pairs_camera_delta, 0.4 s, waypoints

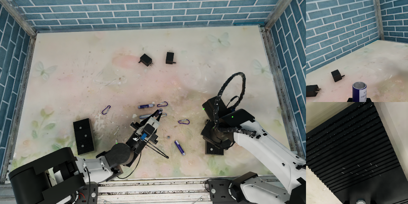R 224 140 784, 1 34 94, 83 52 -20, 19. L 16 40 691, 59 -78 22, 80 60 -1, 12. Camera 828, -2 -34 -94

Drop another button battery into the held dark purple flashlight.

R: position x=+0 y=+1 z=+1 rotation rx=-0.7 ry=+0.5 rz=-0.2 grip=-2 | L: position x=+0 y=+0 z=-1 rotation rx=+0.1 ry=-0.3 rz=+0.0 grip=-12
